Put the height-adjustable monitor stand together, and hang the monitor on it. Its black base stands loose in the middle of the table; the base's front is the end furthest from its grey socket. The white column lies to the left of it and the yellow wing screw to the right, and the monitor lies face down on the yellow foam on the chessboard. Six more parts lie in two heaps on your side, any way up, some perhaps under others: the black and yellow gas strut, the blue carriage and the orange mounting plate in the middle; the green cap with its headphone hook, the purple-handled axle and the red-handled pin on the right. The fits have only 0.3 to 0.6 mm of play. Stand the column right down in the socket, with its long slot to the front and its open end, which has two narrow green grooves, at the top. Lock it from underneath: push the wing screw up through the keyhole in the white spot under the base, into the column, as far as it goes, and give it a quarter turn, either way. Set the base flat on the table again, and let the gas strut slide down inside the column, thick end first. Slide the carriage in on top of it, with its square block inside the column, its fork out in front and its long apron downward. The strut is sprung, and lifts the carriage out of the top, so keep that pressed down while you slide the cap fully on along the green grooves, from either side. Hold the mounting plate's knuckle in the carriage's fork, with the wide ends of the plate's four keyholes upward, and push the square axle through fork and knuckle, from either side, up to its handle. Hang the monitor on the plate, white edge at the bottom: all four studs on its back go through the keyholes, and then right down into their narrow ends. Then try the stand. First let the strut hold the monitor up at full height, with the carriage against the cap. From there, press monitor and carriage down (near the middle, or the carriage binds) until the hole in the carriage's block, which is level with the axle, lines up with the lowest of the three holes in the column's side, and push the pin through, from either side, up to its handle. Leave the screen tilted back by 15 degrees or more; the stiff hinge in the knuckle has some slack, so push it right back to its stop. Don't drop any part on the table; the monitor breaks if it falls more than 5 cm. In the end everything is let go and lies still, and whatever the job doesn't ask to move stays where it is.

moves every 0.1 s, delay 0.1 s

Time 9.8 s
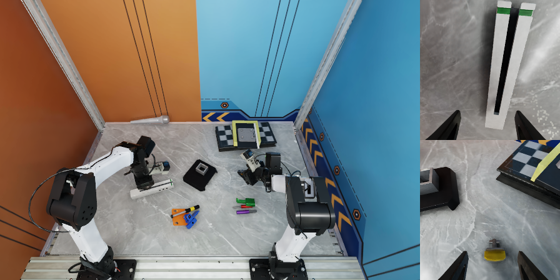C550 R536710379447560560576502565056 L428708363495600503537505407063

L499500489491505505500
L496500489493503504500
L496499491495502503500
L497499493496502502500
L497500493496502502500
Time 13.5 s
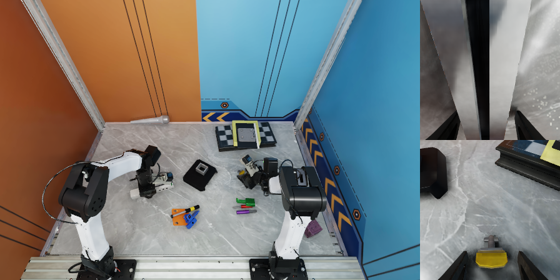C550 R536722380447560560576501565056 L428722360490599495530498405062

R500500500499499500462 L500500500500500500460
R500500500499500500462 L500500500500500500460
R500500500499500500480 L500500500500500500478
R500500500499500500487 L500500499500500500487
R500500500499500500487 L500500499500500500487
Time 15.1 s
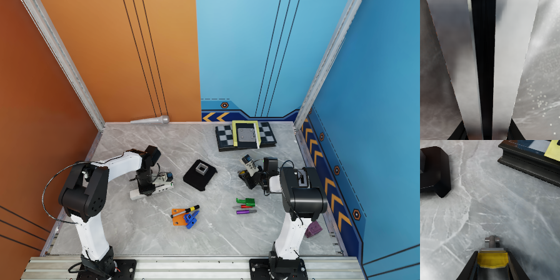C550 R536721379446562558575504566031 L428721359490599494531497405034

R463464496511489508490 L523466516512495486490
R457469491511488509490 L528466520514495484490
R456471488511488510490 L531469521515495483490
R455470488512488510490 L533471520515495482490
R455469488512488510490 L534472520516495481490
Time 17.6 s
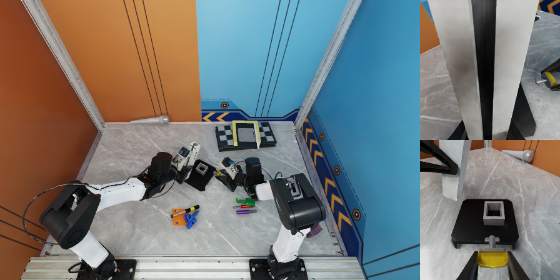C550 R507706369422542547552502585031 L477693378555549568575507434034

L534435526528489470490
L529445522525491474490
L524454519522493477490
L517454517519495481490
L512456515517496484490
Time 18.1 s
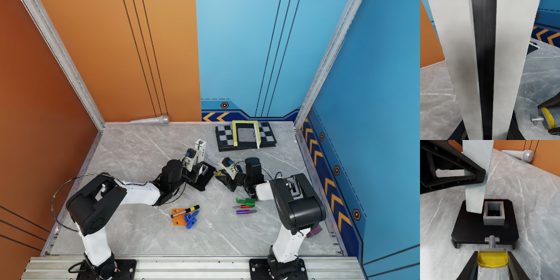C550 R507706369422542547552502585031 L487693382555529578581502442034

L509458513516497486490
L509463512515498488490
L508466510513499489490
L507470509512499491490
L507473508510500492490
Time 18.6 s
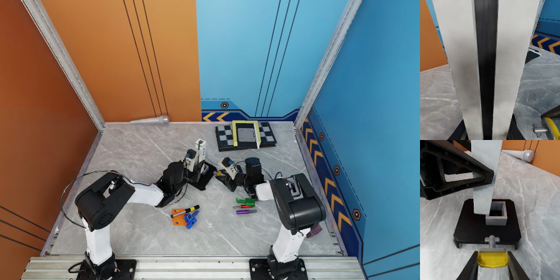C550 R507706369422542547552502585031 L487693383555523581583501444034

L507476507510500492490
L506478507509500493490
L506478506509500493490
L505478506508500494490
L505478505508500494490
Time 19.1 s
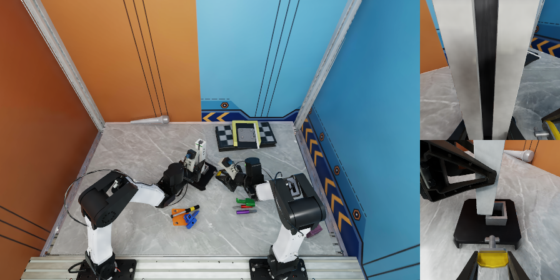C550 R507706369422542547552502585031 L488693384555520581583501444034

L505478505507500495490
L505478505507500495490
L505478505507500495490
L505478505507500495490
L505478505507500495490
L504480504506500495490
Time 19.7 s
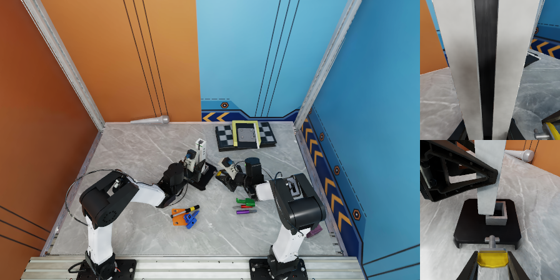C550 R507706369422542547552502585031 L488693384555518581583501444034

L503484503505500496490
L501491501503500498490
L500497500
hold
hold
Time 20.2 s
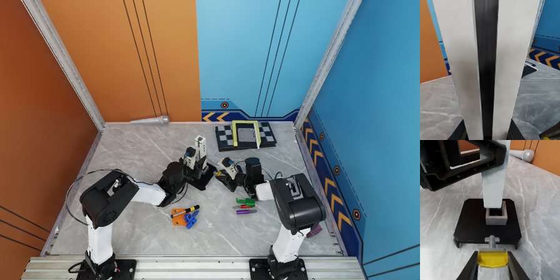C550 R507706369422542547552502585031 L489687385556511582583500444034

hold
L500504502501499500490
L500507505502499499490
L501508506
L500508505
L499505503
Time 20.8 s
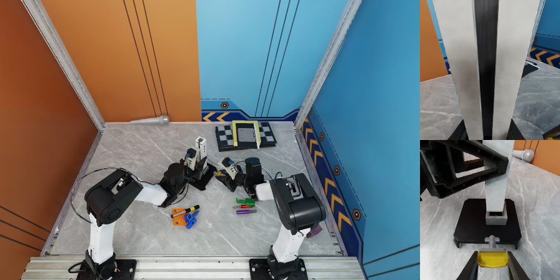C550 R507706369422542547552502585031 L490690386556510582583500444034

L499503503
L499504502
L499504502
L498502502
L498500502
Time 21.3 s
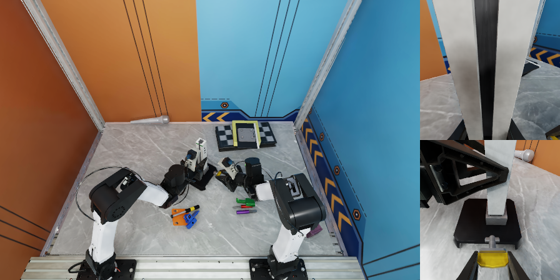C550 R507706369422542547552502585031 L490692386556509582583500444034

L498500502
L499500501
L498501501
L498501501
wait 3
L500503500
L499505501
L499508501
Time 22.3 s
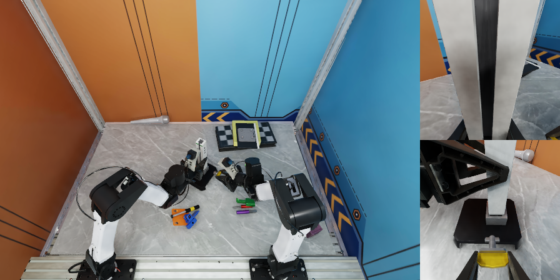C550 R507706369422542547552502585031 L490692386556508582583500444034

L500509501498500501490
L500509501
L500511501497500502490
L501514501497500502490
L501515501497501502490
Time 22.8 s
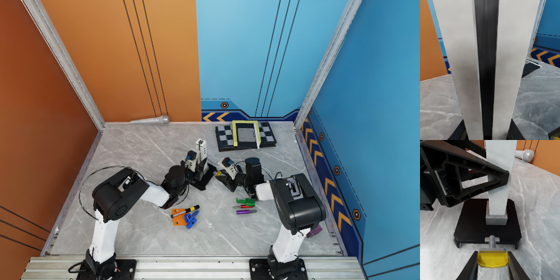C550 R507706369422542547552502585031 L490693387556508583583500444034

L500518501497500502490
L500520500497501502490
L500521500496501502490
L500517500497501501490
L499513500
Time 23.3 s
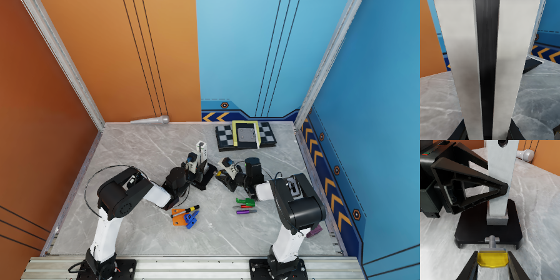C550 R507706369422542547552502585031 L490697387555509583583500444034

L499512500498500501490
L499513499
L499513499497500502490
L499513499496500502490
L500500500500500500490
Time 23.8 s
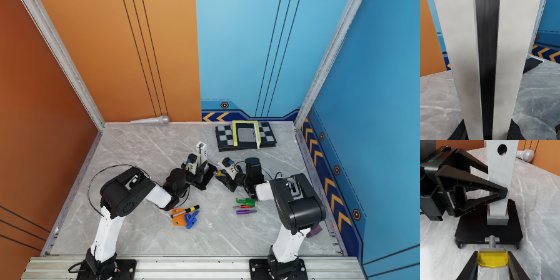C550 R507706369422542547552502585031 L490699387555508583583500444034

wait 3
L498499501497501496490
L496498502493501491490
L494497504491502488490
L491495505490502486490
L489494506488502484490
L487493507486502482490
